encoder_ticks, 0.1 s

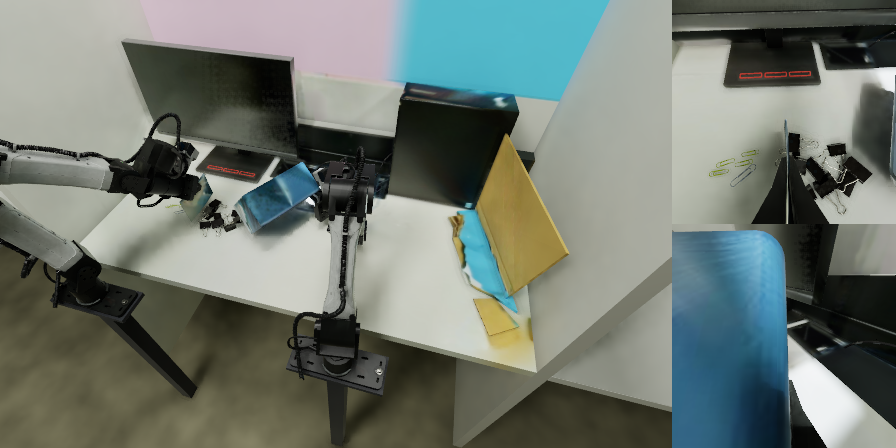R joints 9 130 51 67 -51 -8, 445 -110 54, 49 86 -13, 87 -50 -2, 2. L joints -25 77 38 -7 -14 -15, 340 197 100, 72 -7 -69, -7 -100 2, 2. Camera -280 -387 767, 65 18 -74, 26 -96 0
2148,3522,2625,2806,1468,1952,2,1766,2929,2486,1970,1888,1872,2

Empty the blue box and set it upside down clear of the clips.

2148,3522,2625,2806,1468,1952,0,1767,2847,2494,1951,1899,1871,0
